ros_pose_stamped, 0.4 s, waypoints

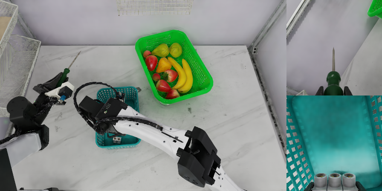R 278 120 80, 27 4 -96, -17 -98 -9, 48. L 414 307 209, 94 -35 -2, -22 -54 -81, 22. Camera 23 18 799, 48 0 -88, 0 -100 1
right_pose: {position: {x: 0.2777, y: 0.1202, z: 0.0801}, orientation: {x: -0.986, y: 0.093, z: -0.133, w: 0.031}}
right_gripper: {position: 0.0475}
left_pose: {position: {x: 0.4144, y: 0.3074, z: 0.2091}, orientation: {x: -0.568, y: 0.434, z: -0.669, w: 0.204}}
left_gripper: {position: 0.0221}

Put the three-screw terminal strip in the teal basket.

right_pose: {position: {x: 0.2779, y: 0.1025, z: 0.0343}, orientation: {x: -0.989, y: 0.086, z: -0.119, w: -0.021}}
right_gripper: {position: 0.0024}
left_pose: {position: {x: 0.4144, y: 0.3074, z: 0.2090}, orientation: {x: -0.568, y: 0.434, z: -0.669, w: 0.204}}
left_gripper: {position: 0.0000}
